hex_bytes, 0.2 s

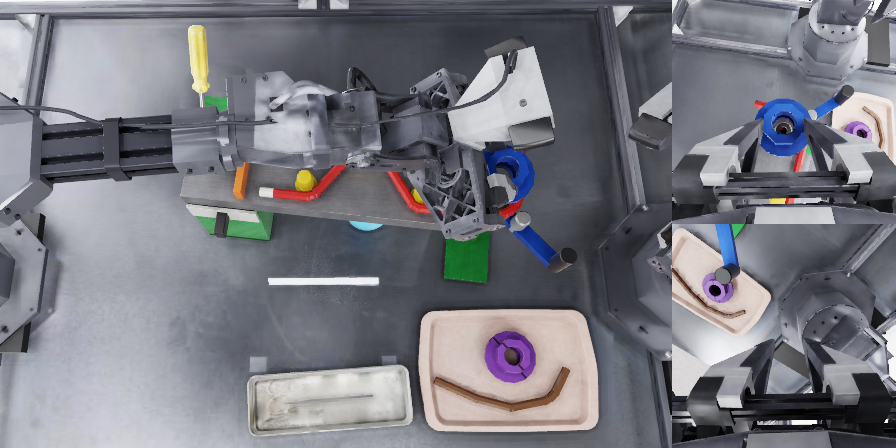R 329 554 147, 0 100 1, 76 -1 65, 28. L 165 560 226, 70 70 12, 17 0 -99, 40. Camera 794, -1 96 29, 100 1 0

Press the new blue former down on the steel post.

8008008008008008008107FF803806800800800FFF
